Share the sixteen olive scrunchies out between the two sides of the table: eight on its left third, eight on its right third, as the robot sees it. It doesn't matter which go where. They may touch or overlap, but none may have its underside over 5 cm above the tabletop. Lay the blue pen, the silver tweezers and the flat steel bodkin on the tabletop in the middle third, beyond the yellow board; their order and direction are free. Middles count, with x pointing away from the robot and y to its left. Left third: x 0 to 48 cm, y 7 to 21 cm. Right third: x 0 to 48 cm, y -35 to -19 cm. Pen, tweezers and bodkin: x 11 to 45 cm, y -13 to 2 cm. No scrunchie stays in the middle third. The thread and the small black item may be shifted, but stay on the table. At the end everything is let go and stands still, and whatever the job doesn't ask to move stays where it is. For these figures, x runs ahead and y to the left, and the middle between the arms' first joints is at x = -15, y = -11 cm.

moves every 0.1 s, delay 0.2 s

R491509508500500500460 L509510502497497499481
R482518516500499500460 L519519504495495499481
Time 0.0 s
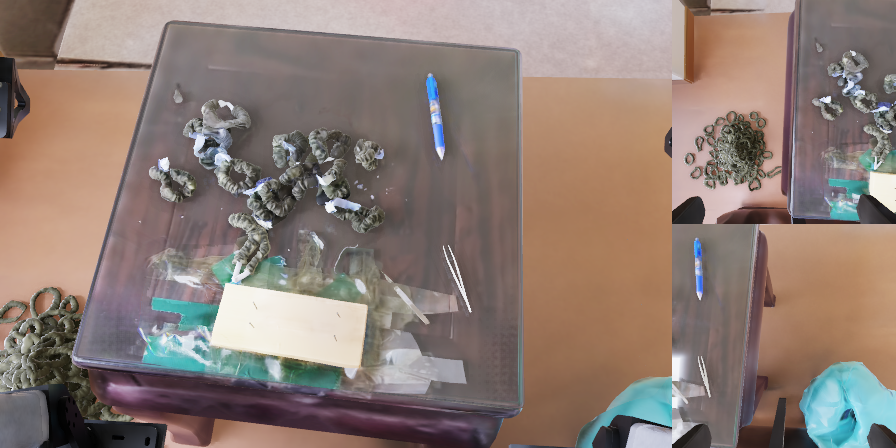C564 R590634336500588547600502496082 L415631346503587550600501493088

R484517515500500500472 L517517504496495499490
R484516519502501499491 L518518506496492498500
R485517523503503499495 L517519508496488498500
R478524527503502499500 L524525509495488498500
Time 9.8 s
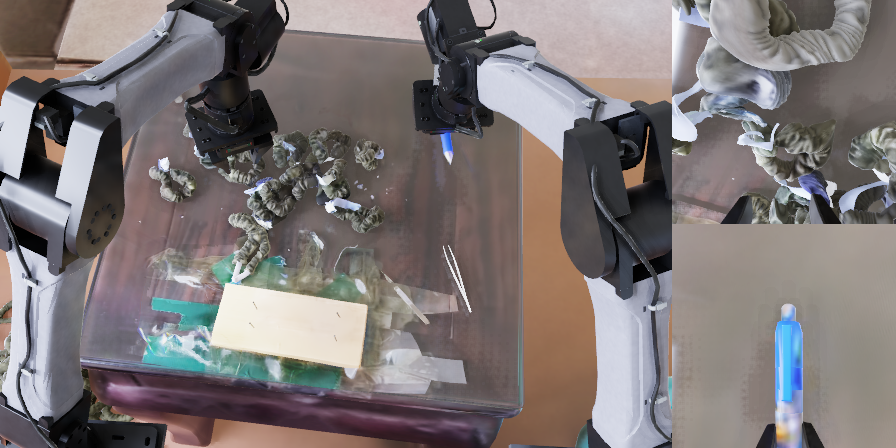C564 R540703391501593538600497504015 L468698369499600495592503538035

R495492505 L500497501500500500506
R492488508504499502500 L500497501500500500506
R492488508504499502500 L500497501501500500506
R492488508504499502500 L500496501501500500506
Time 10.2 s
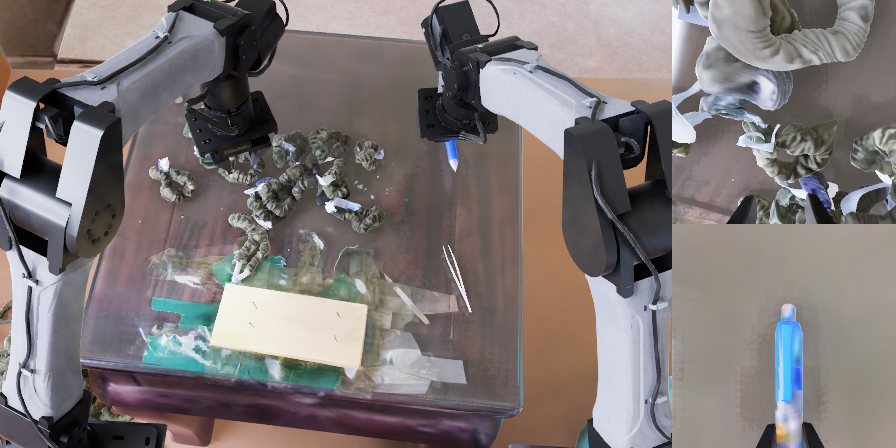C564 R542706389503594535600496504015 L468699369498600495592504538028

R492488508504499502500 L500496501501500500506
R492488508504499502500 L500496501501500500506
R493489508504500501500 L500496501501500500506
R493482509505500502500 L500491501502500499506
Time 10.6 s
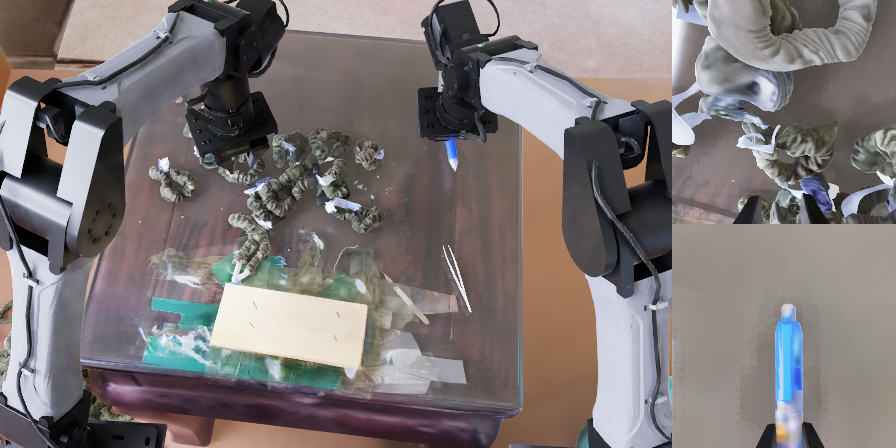C564 R541704390502593536600496504015 L468699369498600495592504538023

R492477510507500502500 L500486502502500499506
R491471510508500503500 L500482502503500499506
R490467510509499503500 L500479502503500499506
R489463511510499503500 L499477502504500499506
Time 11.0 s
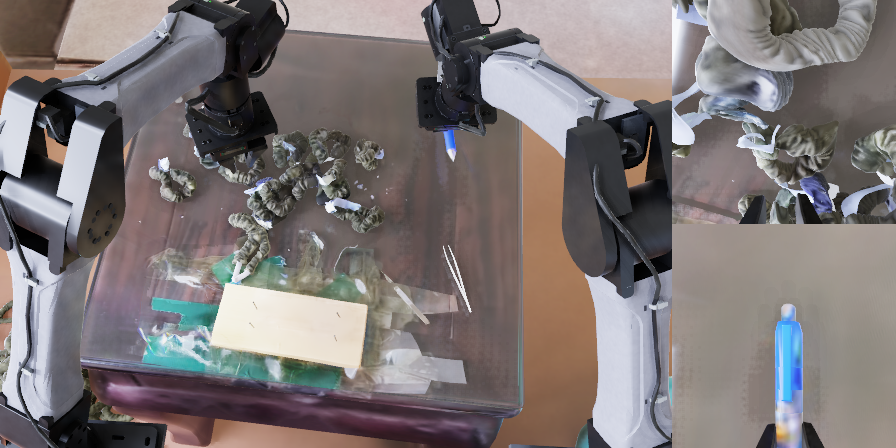C564 R540702392501592539600497504015 L468699369498600495592503538018

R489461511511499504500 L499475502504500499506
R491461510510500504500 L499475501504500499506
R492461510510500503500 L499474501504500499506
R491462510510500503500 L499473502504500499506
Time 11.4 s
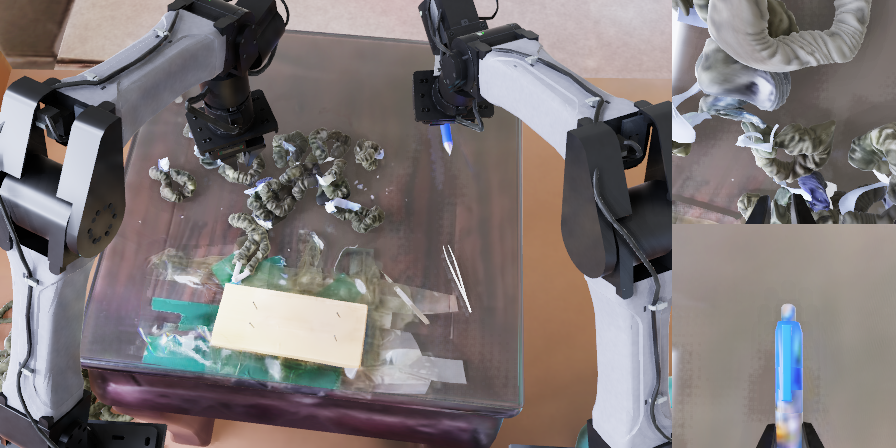C564 R539699394500591542600498504015 L468698369499600495592503538013

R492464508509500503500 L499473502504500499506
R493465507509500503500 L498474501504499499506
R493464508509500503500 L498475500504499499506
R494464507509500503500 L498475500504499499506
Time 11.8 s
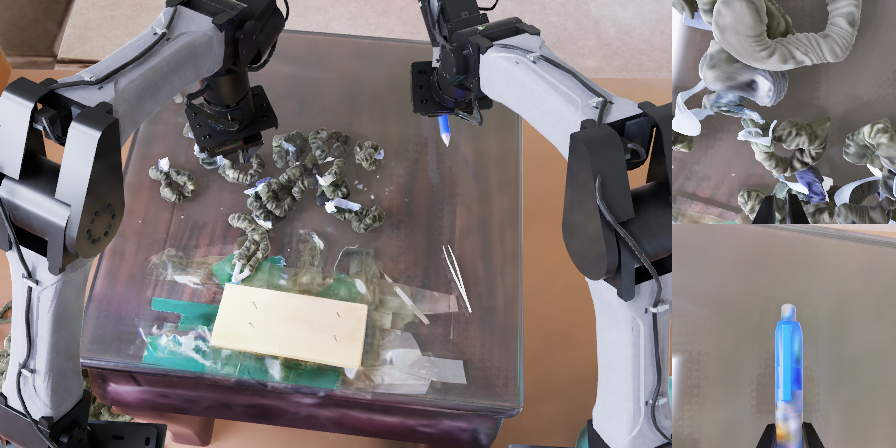C564 R538696395499590544600499505015 L468696370499600496592503538007

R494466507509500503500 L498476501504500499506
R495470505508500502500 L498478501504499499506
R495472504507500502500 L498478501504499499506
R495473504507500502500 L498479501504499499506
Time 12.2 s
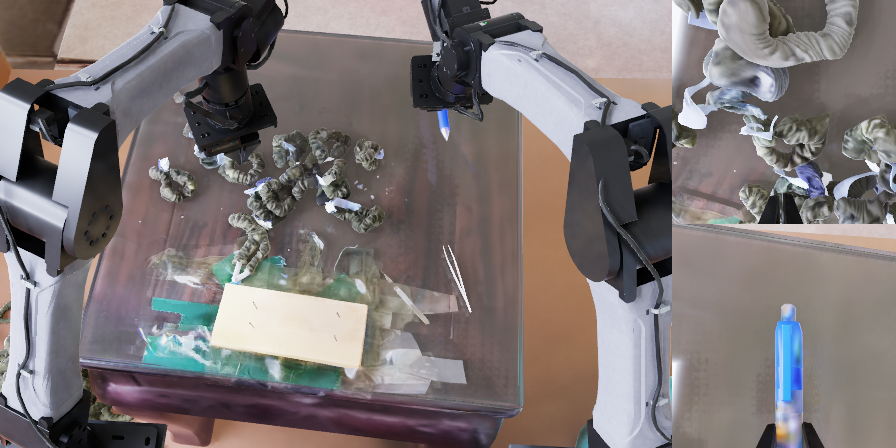C564 R538694396498589546600499505015 L468695369499600496592502538002

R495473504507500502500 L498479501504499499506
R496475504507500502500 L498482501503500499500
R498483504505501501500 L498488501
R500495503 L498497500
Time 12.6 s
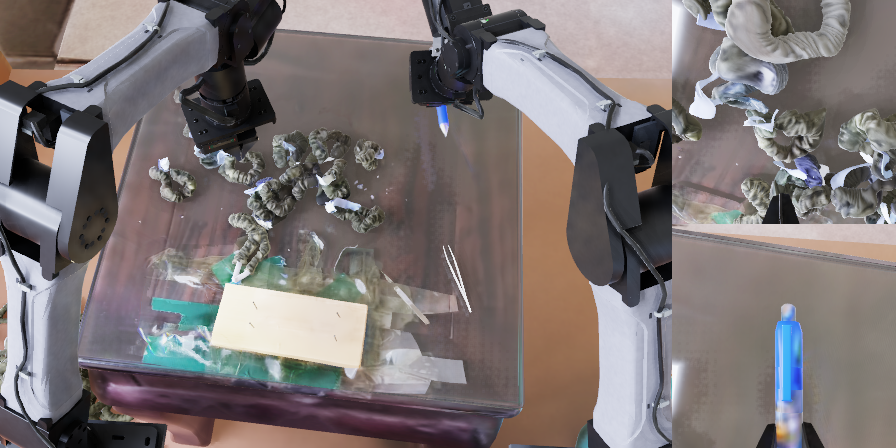C564 R536688397497587550600501506015 L468691370501600499592500538000

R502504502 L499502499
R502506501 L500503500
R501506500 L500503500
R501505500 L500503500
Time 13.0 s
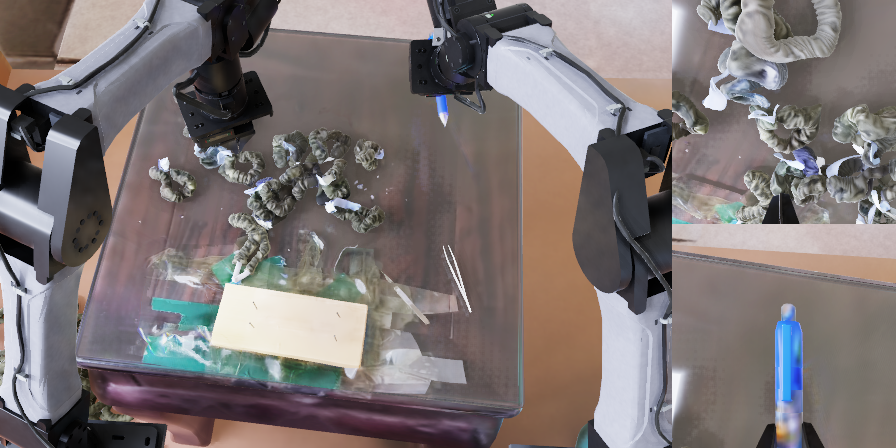C564 R536686397496585552600501505015 L468689370501600499592500539000

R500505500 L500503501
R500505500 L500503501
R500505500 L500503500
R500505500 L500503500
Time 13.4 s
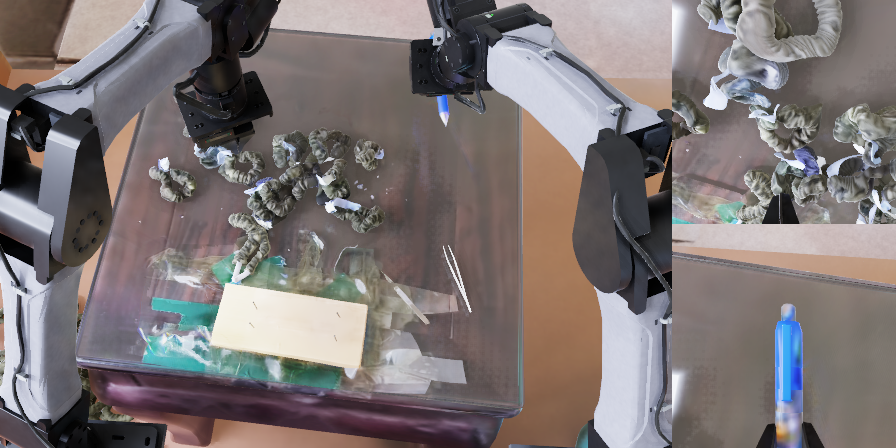C564 R536685397497585552600501505015 L468689370501600499592500538000

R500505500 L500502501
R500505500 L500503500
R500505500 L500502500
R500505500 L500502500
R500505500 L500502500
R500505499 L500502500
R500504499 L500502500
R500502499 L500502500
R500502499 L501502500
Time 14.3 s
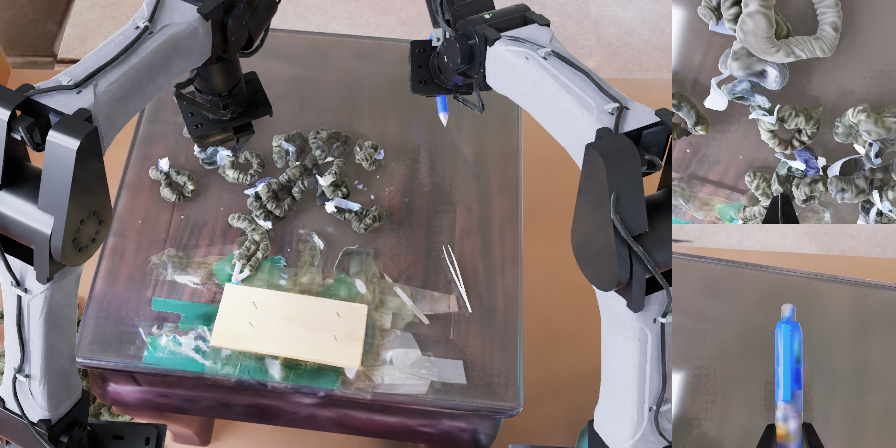C564 R536686398497585552600501505015 L468689370500600499592500538000

L500502500
L500505505500498501540
L499509509500496501540
L499512512500494501540
L498514514500493500528
L498516514500492500519
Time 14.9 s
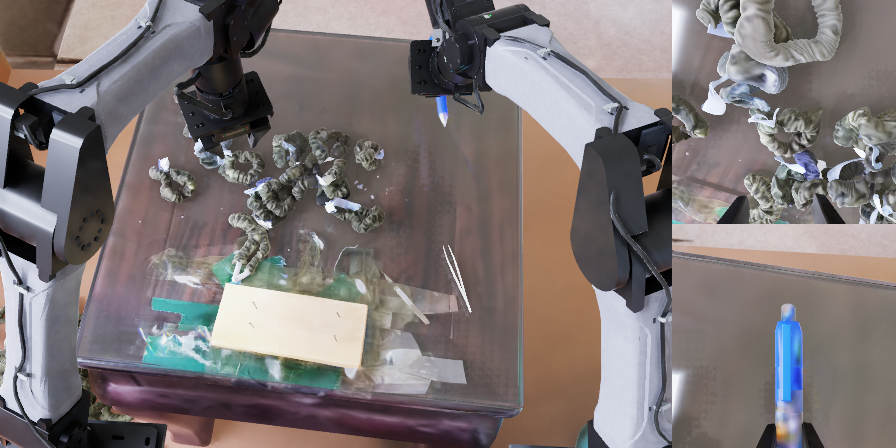C564 R536686398497585552600501505015 L468691371499600499592501538048

L499518514501492500505
L501525511502493499500
L502531509502495499500
L501530506502496499500
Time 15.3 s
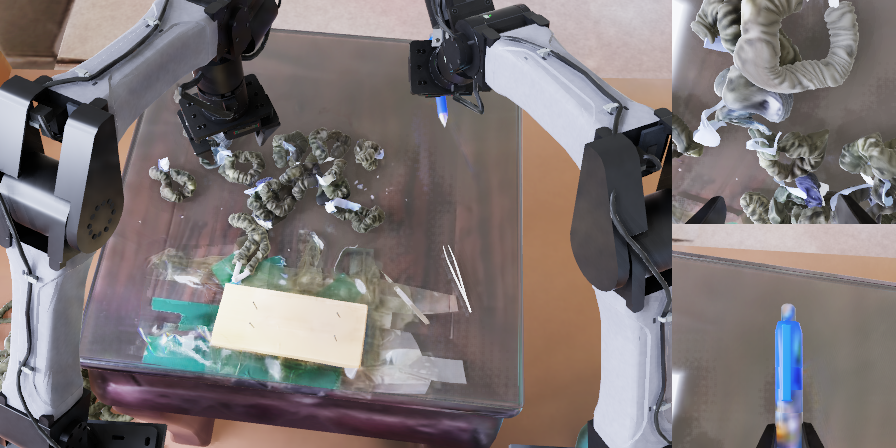C564 R536686398497585552600501505015 L467697374499600498591502542067

L500528504501496500500
L500524504501496500500
L501521504501496500500
L500521502500496500500
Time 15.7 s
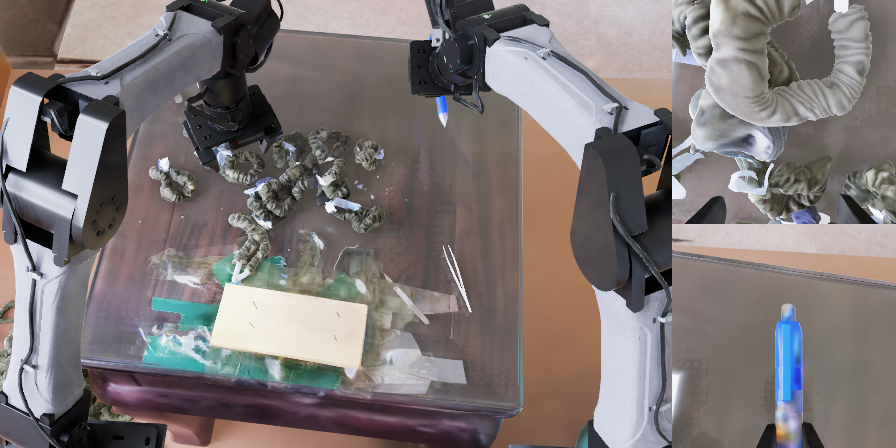C564 R536686398497585552600501505015 L467703374499600499590501543067

L499521501500496500500
L499521500499496500500
L499521500500496500500
L499517500500496500500
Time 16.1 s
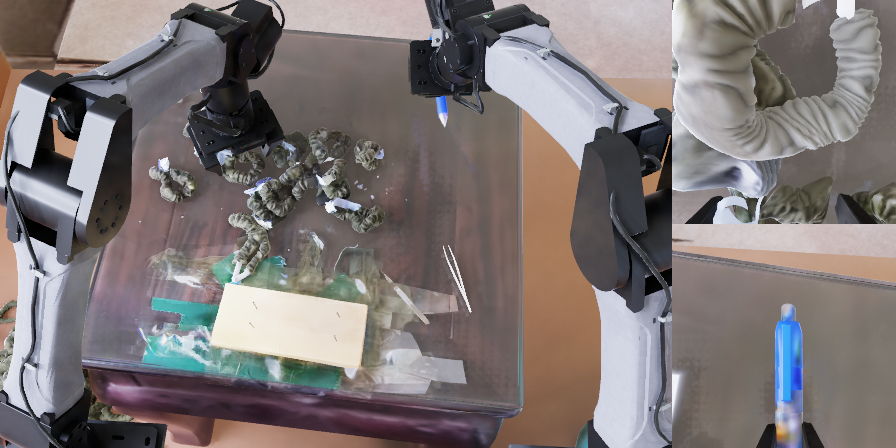C564 R536686398497585552600501505015 L467707375499600499590501543067

L499513499499496500500
L500510500500497500495
L499510500500497500495
L499509500499497500491
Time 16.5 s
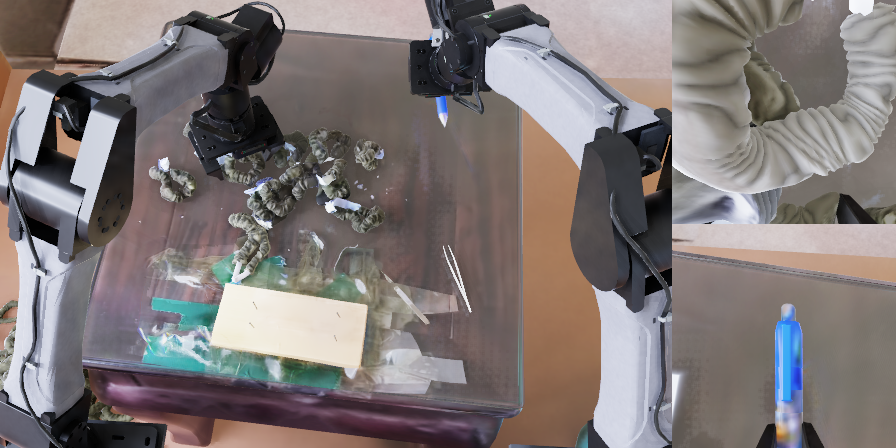C564 R536686398497585552600501505015 L467709375500600499590501543065

L499509499499497500491
L498509498499497500491
L498509497498497501491
L498509497498498501491
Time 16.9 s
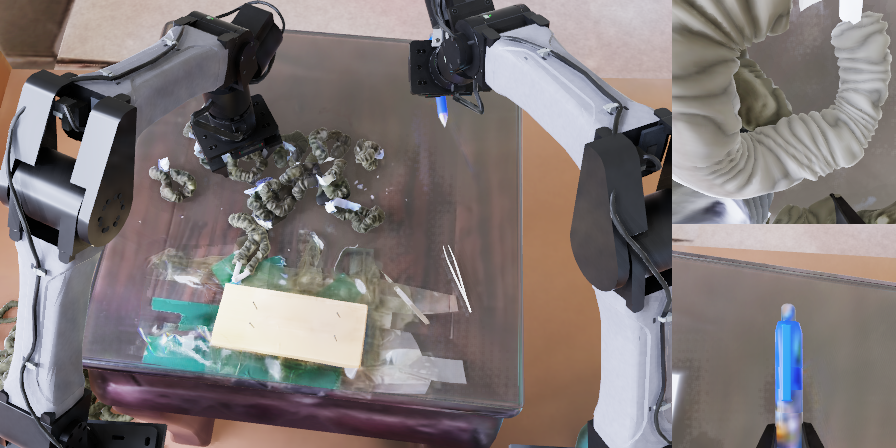C564 R536686398497585552600501505015 L468709375501600501590499544056

L497509497498498501491
L497509497498499501495
L497509497498499501495
L497509497498499501495
